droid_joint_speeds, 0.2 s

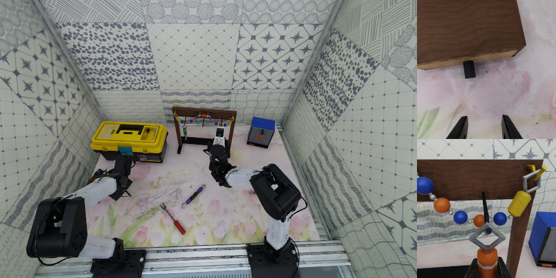R joints 35 107 56 50 47 1, 470 -121 220, 98 -19 -3, -19 -98 1, 15. L joints -1 84 41 -29 -30 -57, 285 381 55, 26 47 -84, 87 -49 0, 34. Camera -97 -28 876, 64 -4 -77, -4 -100 2

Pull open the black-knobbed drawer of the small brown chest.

[0.00, 0.00, 0.00, 0.00, 0.00, 0.00, 1.00, 0.14, 0.08, 0.06, 0.00, -0.03, -0.06, 0.60]
